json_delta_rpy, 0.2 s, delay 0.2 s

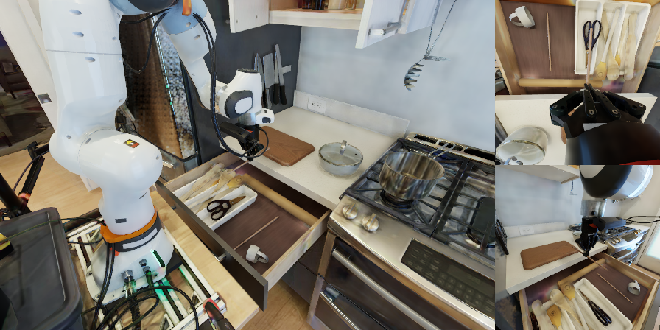R 482 104 80, 3 4 -100, -6 100 3, 6. Camera -47 -510 627, 52 62 -58, 75 -66 -3

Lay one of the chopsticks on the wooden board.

{"arm": {"position": {"x": 45.4, "y": 35.4, "z": -2.2}, "rotation": {"roll": -0.2, "pitch": -0.2, "yaw": 0.0}, "grip": 0.00}}
